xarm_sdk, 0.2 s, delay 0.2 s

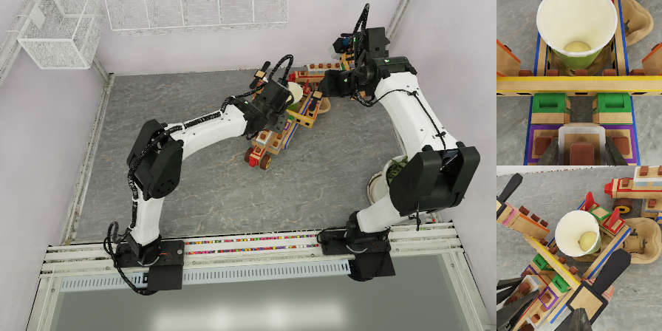R 391 -229 250, 56 35 -75, 18 -94 -30, 0. L 377 -97 147, 58 -34 -74, -51 -86 0, 31. Camera -163 7 844, 47 -1 -88, -6 -100 -2
right.set_servo_cartesian([391.0, -228.8, 250.2, -158.1, -35.9, -2.1])
right.set_gripper_position(0)
left.set_servo_cartesian([377.3, -97.0, 146.9, -179.9, -42.5, -30.5])
left.set_gripper_position(291)

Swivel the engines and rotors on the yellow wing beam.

right.set_servo_cartesian([366.1, -271.9, 262.9, -163.2, -33.8, -3.9])
left.set_servo_cartesian([377.3, -97.0, 147.0, -180.0, -42.5, -30.4])
left.set_gripper_position(0)
